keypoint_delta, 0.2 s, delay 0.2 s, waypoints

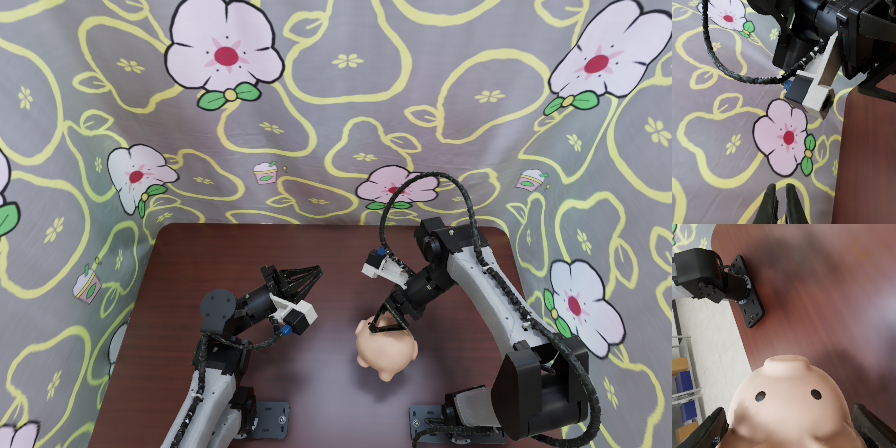R 84 727 249, -68 67 -29, 37 66 66, 81. L -44 646 310, 86 -8 50, 32 85 -41, 8. Camera 908, -1 84 55, 100 1 0

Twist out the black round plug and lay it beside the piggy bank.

R508490518480485539479479481 L504506505504490493507496488
